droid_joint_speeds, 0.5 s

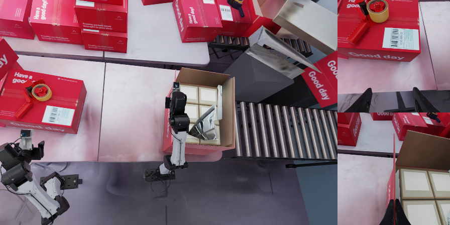R joints 3 99 138 -77 15 -4, 403 -333 439, 78 -22 -59, -11 -97 21, 4. L joints 33 54 85 -85 25 30, 189 351 330, 67 -5 -74, -8 -100 -1, 62. Camera -9 -23 1415, 29 -25 -92, -8 -97 24

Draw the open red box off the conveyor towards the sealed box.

[0.05, -0.02, -0.04, 0.01, 0.02, 0.01, 1.00, 0.00, 0.00, 0.00, 0.00, 0.00, 0.00, 0.35]
